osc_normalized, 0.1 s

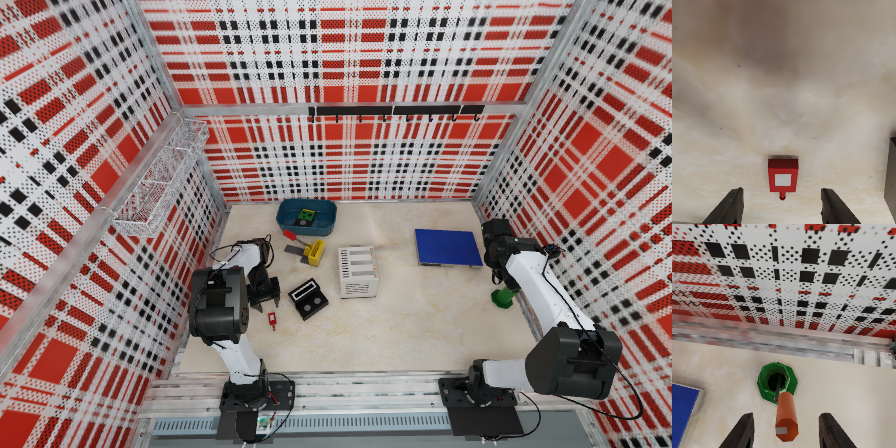R 252 -446 201, 13 -72 -68, -99 -16 -1, 38. L 246 305 42, -23 -5 -97, 30 -95 -2, 45. Camera -138 87 896, 65 -1 -76, -1 -100 0

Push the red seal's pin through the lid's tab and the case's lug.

[0.000, 0.000, 0.000, 0.000, 0.000, 0.000, 0.15, -0.005, -0.001, 0.002, 0.003, -0.003, 0.003, 0.03]
